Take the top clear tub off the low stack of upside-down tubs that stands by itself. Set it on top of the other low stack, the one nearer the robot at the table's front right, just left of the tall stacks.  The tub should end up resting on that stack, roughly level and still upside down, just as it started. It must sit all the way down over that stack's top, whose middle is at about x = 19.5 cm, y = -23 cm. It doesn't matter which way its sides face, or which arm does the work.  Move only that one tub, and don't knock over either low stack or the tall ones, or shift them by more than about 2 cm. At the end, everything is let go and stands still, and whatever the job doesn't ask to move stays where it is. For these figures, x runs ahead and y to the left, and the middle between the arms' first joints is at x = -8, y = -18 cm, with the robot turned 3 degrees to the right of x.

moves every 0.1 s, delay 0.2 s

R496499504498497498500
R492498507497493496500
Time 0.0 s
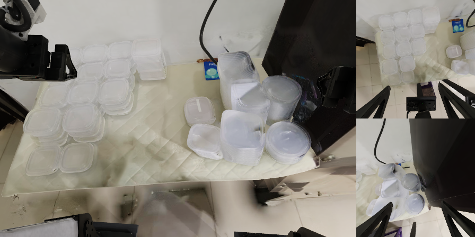C557 R577574318507559580599503490092 L437571326501588547600502495092

R483495515494486491500
R475491520492479486500
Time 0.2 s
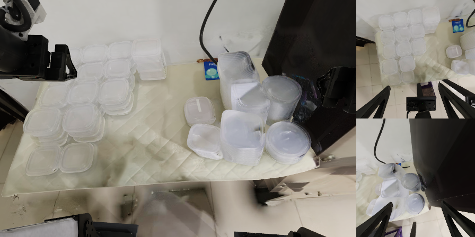C557 R577574318506561579600503491092 L437571326501588547600502495092

R465491527490471481500
R460493530489467478500
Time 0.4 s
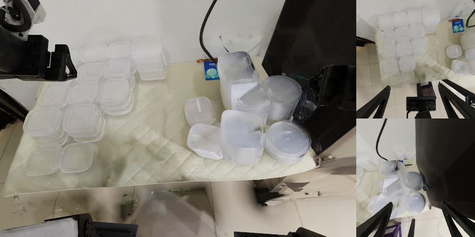C557 R572574322499565576600499502092 L437571326501588547600502495092

R454497531489462475500
R450500531490459473500
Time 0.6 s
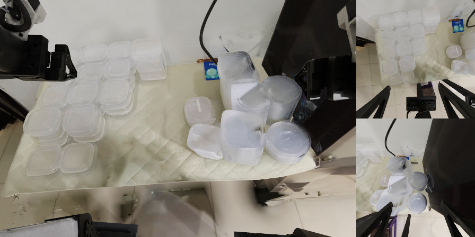C557 R566574325494570571599493515092 L437571326501588547600502495092

R446505529491458473500
R445509527491457473500
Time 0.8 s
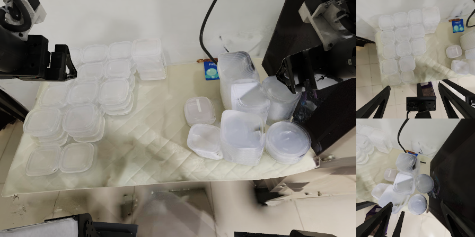C557 R557575330487577563592485537092 L437571326501588547600502495092

R444515522491458474500
R444520521492458475500
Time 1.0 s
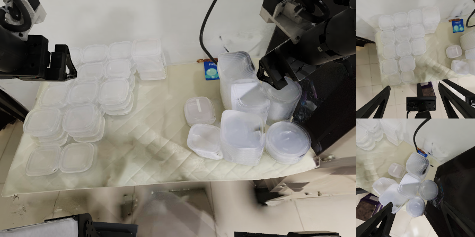C557 R547576335484583553578478558092 L437571326501588547600502495092

R445527517491459476500
R446533515490459477500
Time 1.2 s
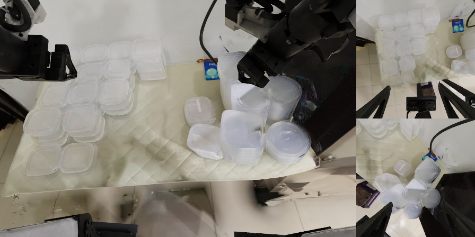C557 R534581338483590541555474580092 L437571326501588547600502495092

R450543513489461478500
R454551512488463479500
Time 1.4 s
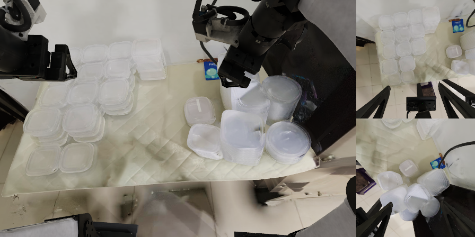C557 R525587340486594530533476591092 L437571326501588547600502495092

R468556511487469482500
R478558512488475485500
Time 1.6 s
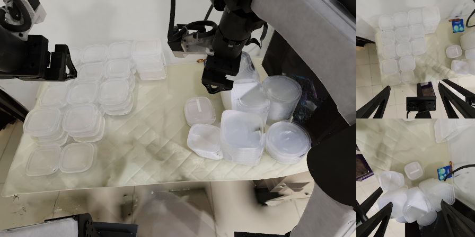C557 R518593342489597522517480596092 L437571326501588547600502495092

R491552512490483489500
R498546510492488492500
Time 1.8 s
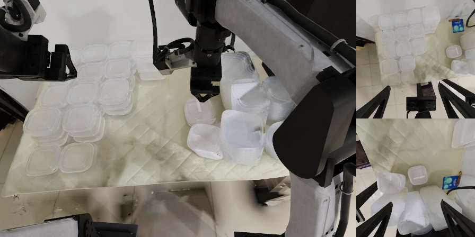C557 R512603343495599513501487599092 L437571326501588547600502495092

R501536508495492495500
R502529507497494497500
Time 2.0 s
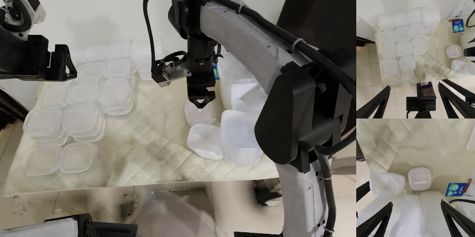C557 R511613345501600506493494600092 L437571326501588547600502495092

R503523504498496497500
R504521501497497497500
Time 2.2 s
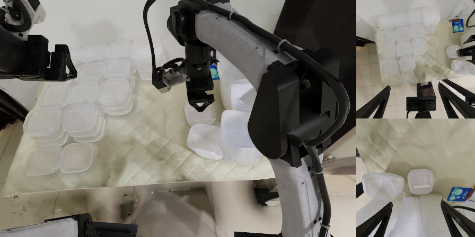C557 R511617346502600504489496599092 L437571326501588547600502495092

R503516500497498497500
R503512500497498498500
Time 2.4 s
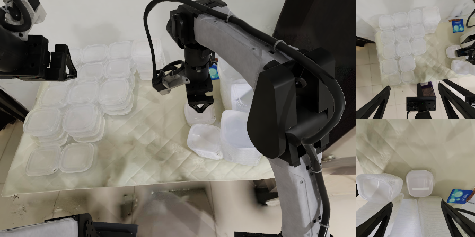C557 R511620347502600504488496599092 L437571326501588547600502495092

R503510500498498498500
R503509500
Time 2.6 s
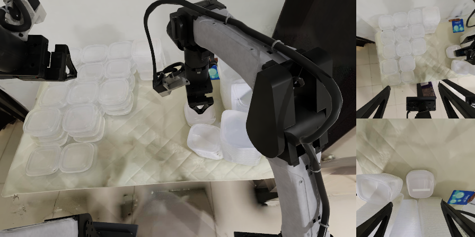C557 R511621347503600503487497599092 L437571326501588547600502495092

R503509500
R503508500
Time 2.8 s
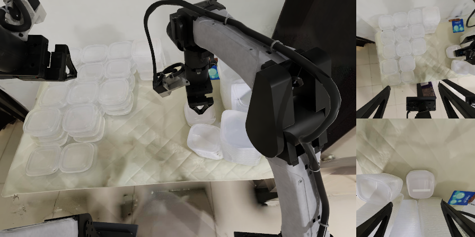C557 R511621346503600503487497599092 L437571326501588547600502495092

R502508501
R502508501
R502508501
R502508501
R502508501
R502507500
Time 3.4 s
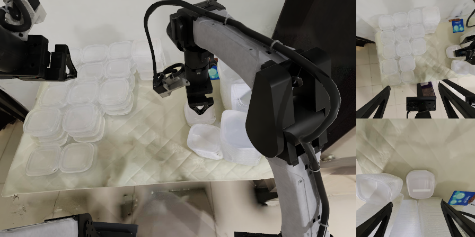C557 R511621346503600503487498599092 L437571326501588547600502495092

R502504500
R502502500
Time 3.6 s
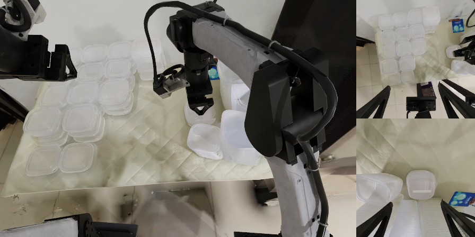C557 R511623346504600502486498599092 L437571326501588547600502495092

R502501500
R502501500
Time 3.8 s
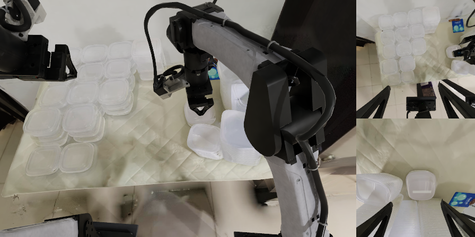C557 R511623347504600502486499599092 L437571326501588547600502495092

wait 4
R500500505501502501500
R499499511502502501500
R500505514502503501500
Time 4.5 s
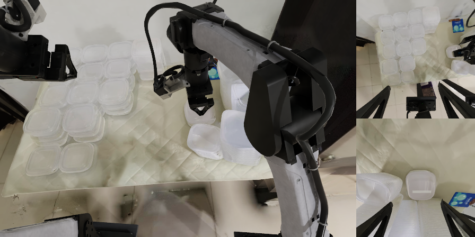C557 R511623347504600502485499599092 L437571326501588547600502495092

R501510516502505501500
R502519510500505500500
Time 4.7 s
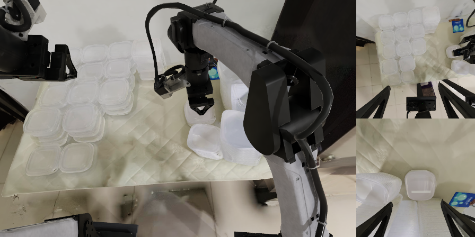C557 R512624348505600502486499599092 L437571326501588547600502495092

R503526505498505499500
R502524501497503499500
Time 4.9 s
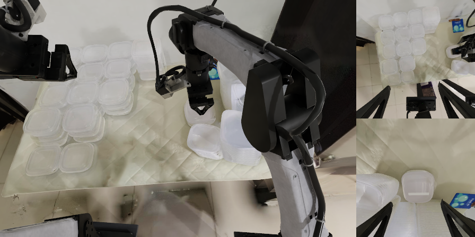C557 R512628350505600502488499599092 L437571326501588547600502495092

R502522498496503499500
R501515499
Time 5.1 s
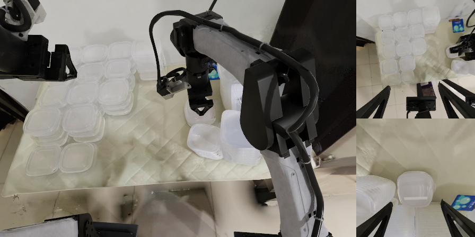C557 R513632351505600500489500599092 L437571326501588547600502495092

R500511500
R499507500
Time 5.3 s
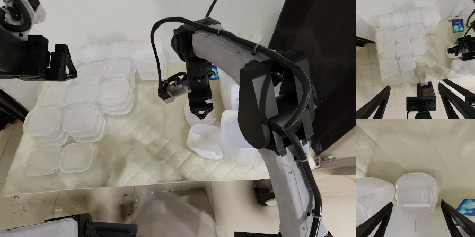C557 R513634351506600499489502599092 L437571326501588547600502495092

R499506499
R500504499499502500495
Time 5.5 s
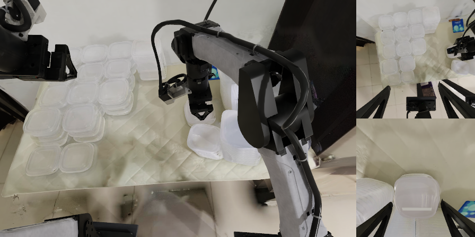C557 R513636351506600499489502599092 L437571326501588547600502495092

R500503499499502500495
R500501500500502500490
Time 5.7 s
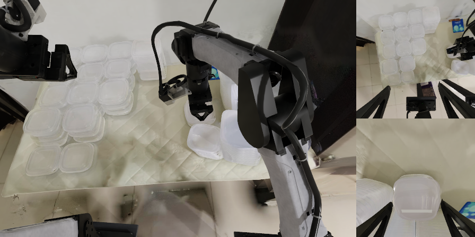C557 R513637351506600499489502599091 L437571326501588547600502495092

R499500500500502500490
R499500500500502500490
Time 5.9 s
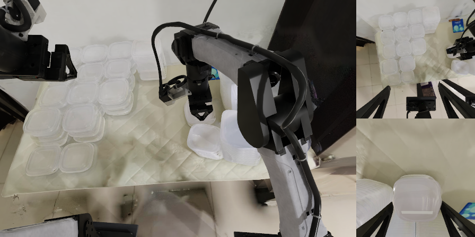C557 R513637351506600499489502599085 L437571326501588547600502495092

R499500500500502500495
R499500500500502500495
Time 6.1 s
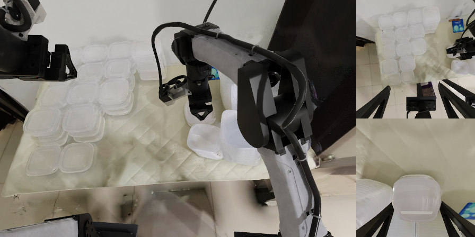C557 R513637351506600499489502599085 L437571326501588547600502495092

R498492502501502501495
R497484503502502501505
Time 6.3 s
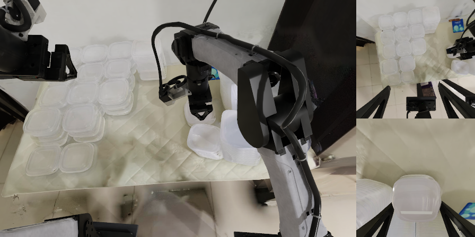C557 R513637351506600499489502599085 L437571326501588547600502495092

R497476504
R497471504
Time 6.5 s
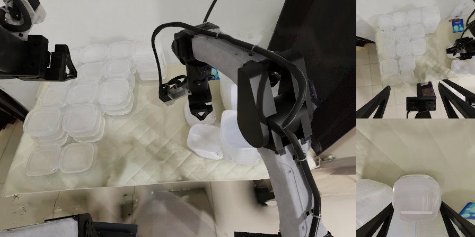C557 R513637351506600499490502599085 L437571326501588547600502495092

R496466503
R495462502
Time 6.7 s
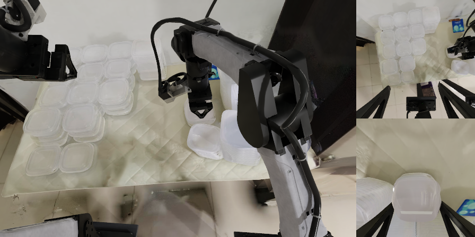C557 R513633351506600499490502600085 L437571326501588547600502495092

R490456491504503503500
R485452481505506504500
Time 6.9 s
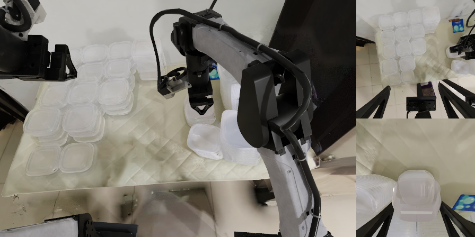C557 R513628351506600499491502600085 L437571326501588547600502495092

R483451467506513505500
R477443457510518507500
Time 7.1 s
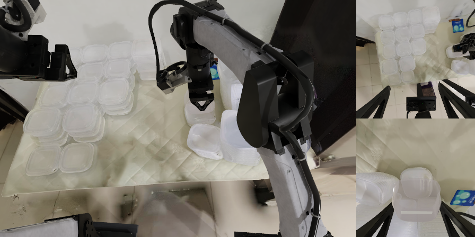C557 R514624349507600497494504600085 L437571326501588547600502495092

R482450446510522507500
R489463441508524507500
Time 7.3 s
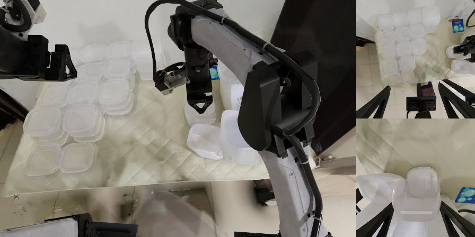C557 R512620345507600497499503600085 L437571326501588547600502495092

R498484446504523505500
R503498454502520504500
